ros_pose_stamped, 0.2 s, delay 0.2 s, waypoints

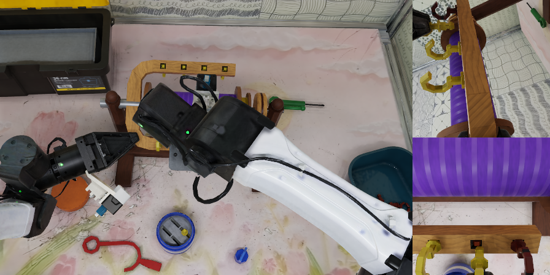R 272 -35 222, 43 -2 -90, -4 -100 1, 5. L 309 96 179, 40 -92 2, 36 13 -92, 18. Camera -3 -11 843, 43 -4 -90, -1 -100 4
right_pose: {position: {x: 0.2718, y: -0.0354, z: 0.2221}, orientation: {x: 0.976, y: -0.019, z: 0.218, w: 0.007}}
right_gripper: {position: 0.0050}
left_pose: {position: {x: 0.3085, y: 0.0957, z: 0.1790}, orientation: {x: -0.005, y: 0.699, z: -0.658, w: 0.280}}
left_gripper: {position: 0.0182}

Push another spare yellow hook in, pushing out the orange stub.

right_pose: {position: {x: 0.2750, y: -0.0313, z: 0.2117}, orientation: {x: 0.976, y: -0.016, z: 0.218, w: 0.008}}
right_gripper: {position: 0.0000}
left_pose: {position: {x: 0.3080, y: 0.0961, z: 0.1796}, orientation: {x: -0.005, y: 0.699, z: -0.657, w: 0.281}}
left_gripper: {position: 0.0000}
